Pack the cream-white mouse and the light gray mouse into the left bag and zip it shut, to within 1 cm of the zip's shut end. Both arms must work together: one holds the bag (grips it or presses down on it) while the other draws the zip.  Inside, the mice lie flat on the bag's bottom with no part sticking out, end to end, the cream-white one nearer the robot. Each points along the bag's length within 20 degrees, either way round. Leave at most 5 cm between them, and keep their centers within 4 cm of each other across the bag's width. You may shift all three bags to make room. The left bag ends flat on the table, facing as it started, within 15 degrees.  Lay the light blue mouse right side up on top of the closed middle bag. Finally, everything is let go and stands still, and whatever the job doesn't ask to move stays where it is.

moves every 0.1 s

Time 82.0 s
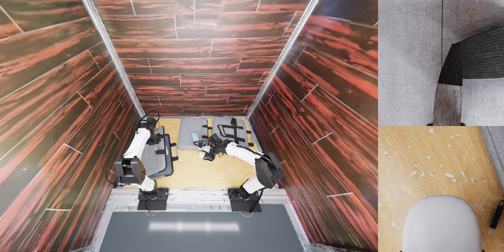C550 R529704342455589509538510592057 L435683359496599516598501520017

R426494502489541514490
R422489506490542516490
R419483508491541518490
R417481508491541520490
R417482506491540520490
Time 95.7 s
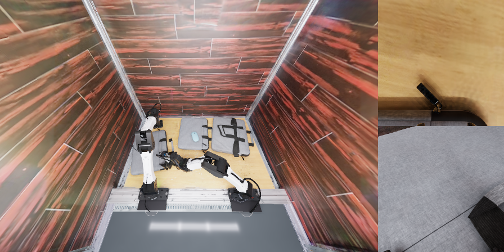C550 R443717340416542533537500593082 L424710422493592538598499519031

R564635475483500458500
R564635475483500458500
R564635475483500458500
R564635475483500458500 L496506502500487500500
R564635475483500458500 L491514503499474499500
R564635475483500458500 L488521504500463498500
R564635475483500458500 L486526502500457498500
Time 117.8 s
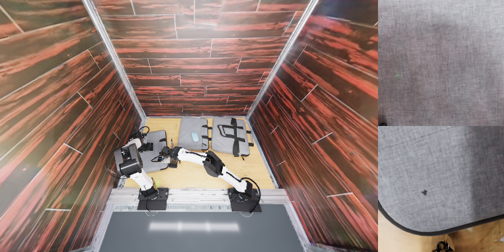C550 R462724332477597504509498600009 L405718366496595530599500512089

R486486463487526506493 L530551445474502487500
R483485464486528507493 L530551444474502487500
R480484465486528508493 L530551445474502487500
R477483468485529510493 L530551444474502487500
R475482468484529511493 L530551445474502487500
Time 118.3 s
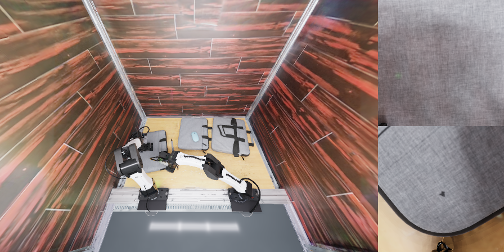C550 R461725325479598506542503591009 L405718366496595530599500512089

R471481469483529513493 L530551444474502487500
R467480469482529514493 L530551445474502487500
R463479469481528516493 L530551445474502487500
R459478469480528518493 L530551445474502487500
R456477472480528520493 L530551445474502487500
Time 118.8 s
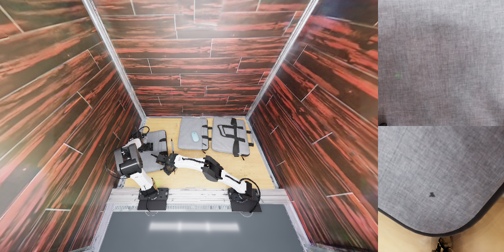C550 R458724321479598508571509570009 L405718366496595530599500512089

R453475475480529521492 L530551445474502487500
R451475478480529522492 L530551444474502487500
R449474481479530523492 L530551445474502487500
R450474484479530524492 L530551444474502487500
R450473484478530524492 L530551444474502487500
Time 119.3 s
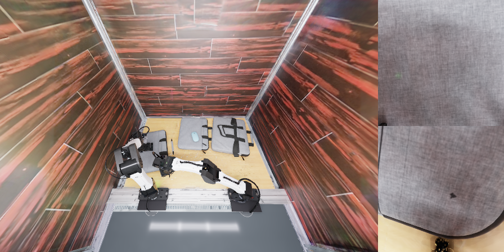C550 R452724317475597508589520541010 L405718366496595530599500512089

R450473485480524525491 L530551445474502487500
R449472485482517526491 L530551444474502487500
R449472485485510526491 L530551445474502487500
R447471485487506527491 L530551444474502487500
R460484493489505521491 L530551445474502487500
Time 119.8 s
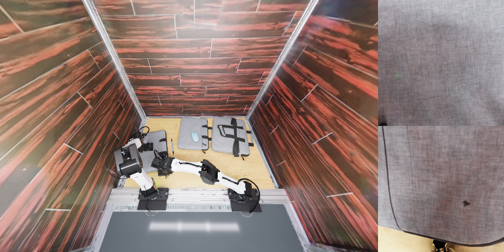C550 R447724316469595507593529522011 L405718366496595530599500512089

R473497501492505514490 L530551444474502487500
R475496501493503514490 L530551445474502487500
R475496498493502513490 L530551445474502487500
R475496498493502513490 L530551445474502487500
R475496498493502513490 L530551445474502487500
R475496498493502513490 L530551444474502487500
R475496498493502513490 L530551445474502487500
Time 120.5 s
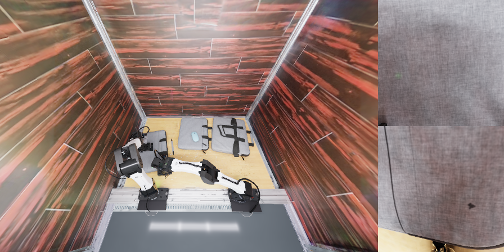C550 R446725316468594507593530520011 L405718366496595530599500512089

R476495498493501513490 L530551444474502487500
R477496498494501512490 L530551444474502487500
R477496498494501512490 L530551444474502487500
R477496498494500512490 L530551444474502487500
R479496498495500511490 L530551445474502487500
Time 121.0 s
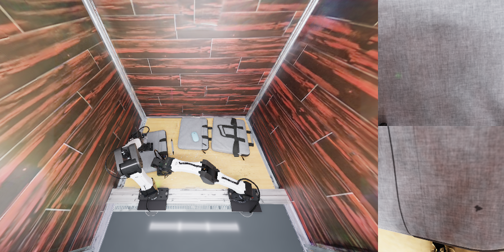C550 R445725316466594506593532518011 L405718366496595530599500512089

R480496498495499511490 L530551444474502487500
R481496499495499510490 L530551444474502487500
R479483494495496512490 L530551444474502487500
R479469490496494513490 L530551444474502487500
R473468484495493515490 L530551445474502487500
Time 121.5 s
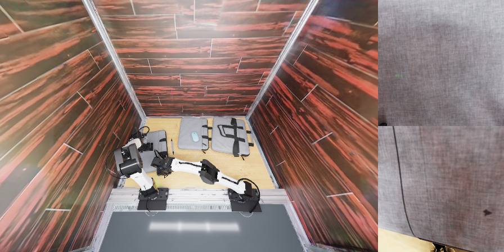C550 R444724316464593505592534517011 L405718366496595530599500512089

R466466479494493519490 L530551444474502487500
R461465479494493521490 L530551445474502487500
R457465479494494523490 L530551444474502487500
R470481491496497516490 L530551444474502487500
R480498502498500510490 L530551444474502487500
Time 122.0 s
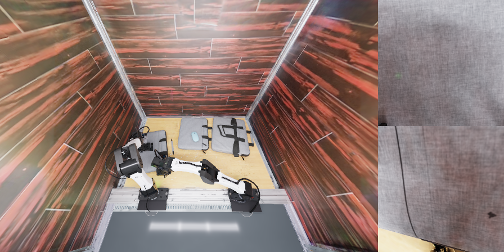C550 R443724316463593504592536516012 L405718366496595530599500512089

R480497501499500510490 L530551444474502487500
R479496498499499510490 L530551444474502487500
R479496498499499510490 L530551444474502487500
R479496498499499510490 L530551444474502487500
R479496498499499510490 L530551444474502487500
R479496498499499510490 L530551444474502487500
R479496498499499510490 L530551444474502487500
R479496498499499510490 L530551444474502487500
R489497499499499505490 L530551444474502487500
R499499500500500500490 L530551444474502487500
L530551444474502487500
L530551444474502487500
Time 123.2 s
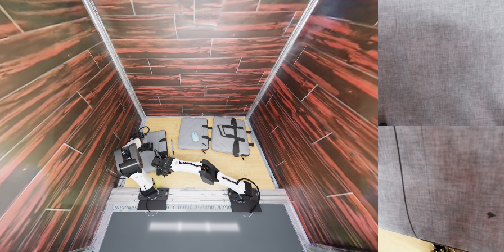C550 R443724316463593504592536516012 L405718366496595530599501512089

R499497500500500500532 L523544449477500490500
R499495500500500500532 L515537455479499494500
R500490501501500500523 L511528466484499495500
R507489500503499496500 L508518478490500496500
R511470499504499496500 L505508489495500498500
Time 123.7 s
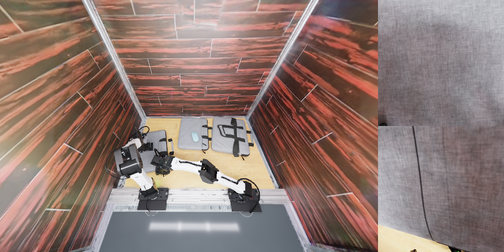C550 R441722316459591500591541513042 L405718366496595531599501512089

R514451499505499496500 L502498499500500499500
R520448497505498496500 L503485498
R524450495504498497500 L502472498
R529465493504498496500 L502463498
R528469493504498498500 L502463495
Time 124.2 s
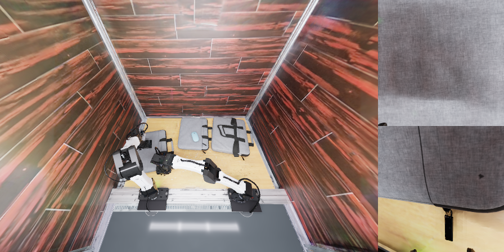C550 R446715314463593498592537512042 L404708369494594534599502512089

R517469496505498501500 L505476490496500498500
R507469500506498503500 L506488487494501497500
R501470502507498504500 L506498488494501497500
R503473501506498502500 L505501490495501498500
R505473501506498502500 L505502492496501498500
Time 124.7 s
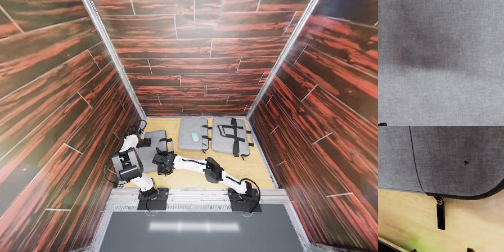C550 R448714313462593497592538512042 L404703367495595532599501512089

R506474501506498501500 L503501494497501499500
R506475501506499501500 L502501495
R504480503505499501500 L502501496
R504490502504499499500 L502500497
R504501500502499498500 L501500498
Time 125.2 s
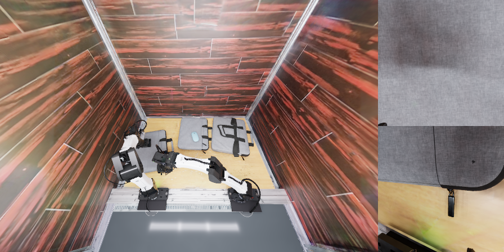C550 R449705314459591501591540514042 L405703366496595530599500512089

R503507498501499497500
R501506498
R500505498
R499505498
R499504499
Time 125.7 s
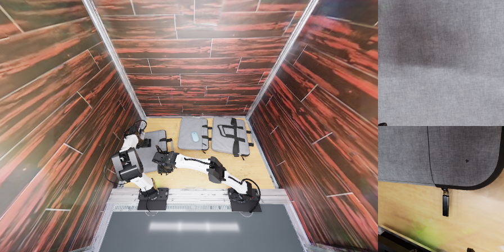C550 R449706314461592502591538515042 L405703366496596529599500512089

R499504499
R499504499
R499504499
R499504500
R499504500
R499504500
R499504500
R499503500
R499503500
R499503500
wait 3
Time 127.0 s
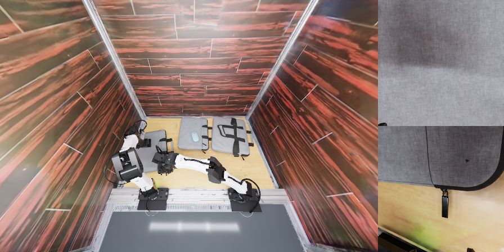C550 R449707314461592502591538515042 L405703366496596529599500512089

hold
hold
hold
hold
hold
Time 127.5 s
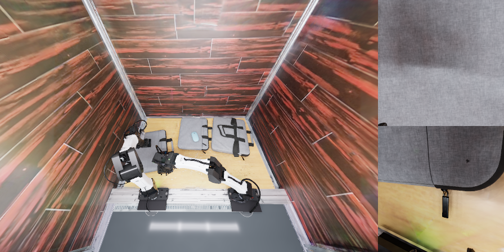C550 R449707314461592502591538515042 L405703366496596529599500512089

hold
hold
hold
hold
hold
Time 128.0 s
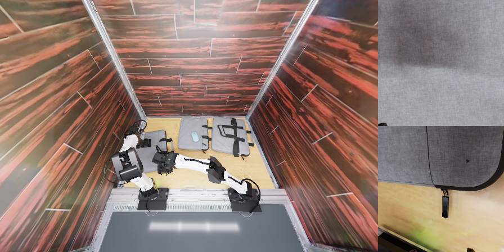C550 R449707314461592502591538515042 L405703366496596529599500512089

done
